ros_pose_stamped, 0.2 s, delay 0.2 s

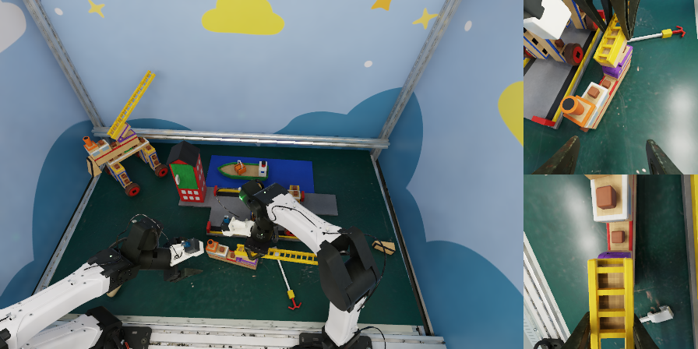R 230 -70 99, -19 20 -96, 94 -24 -23, 31. L 194 92 109, 25 -74 -62, -97 -24 -11, 61. Camera -115 -76 901, 62 -1 -78, 3 -100 3
right_pose: {position: {x: 0.2297, y: -0.0698, z: 0.0992}, orientation: {x: -0.786, y: -0.602, z: 0.011, w: 0.139}}
right_gripper: {position: 0.0313}
left_pose: {position: {x: 0.1945, y: 0.0916, z: 0.1089}, orientation: {x: 0.694, y: -0.575, z: 0.369, w: 0.227}}
left_gripper: {position: 0.0614}

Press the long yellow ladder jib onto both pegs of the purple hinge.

right_pose: {position: {x: 0.2289, y: -0.0717, z: 0.1017}, orientation: {x: -0.788, y: -0.601, z: 0.016, w: 0.132}}
right_gripper: {position: 0.0000}
left_gripper: {position: 0.0619}
